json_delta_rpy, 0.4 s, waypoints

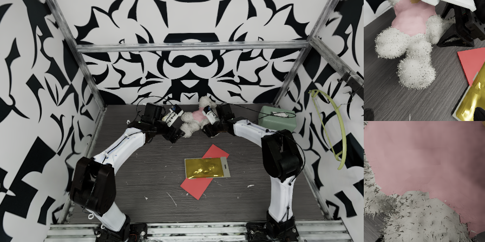R 486 -88 87, 50 41 -77, 61 -79 -2, 61. L 403 83 200, 49 -58 -65, -77 -64 0, 91. Camera -115 60 883, 63 -1 -77, -2 -100 -1

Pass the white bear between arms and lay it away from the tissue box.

{"right": {"position": {"x": -3.5, "y": 8.2, "z": 31.8}, "rotation": {"roll": 1.3, "pitch": -2.8, "yaw": 4.2}, "grip": 0.21}, "left": {"rotation": {"roll": -0.1, "pitch": 0.0, "yaw": -0.1}}}
